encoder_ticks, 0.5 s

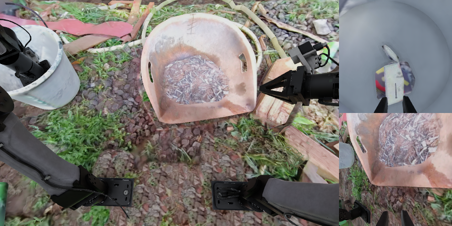R joints -31 90 71 -75 -46 -25, 284 -254 207, 32 65 -69, 0 -73 -69, 17. L joints 33 124 94 -49 1 -1, 377 480 63, 15 10 -98, 56 -83 0, 20. Camera 55 4 598, 36 2 -93, 3 -100 -1
1693,3067,2856,1190,1528,1762,17,2427,3455,3113,1489,2055,2036,20

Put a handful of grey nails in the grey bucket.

1693,3067,2856,1190,1528,1762,17,2426,3316,3173,1373,2058,2037,21
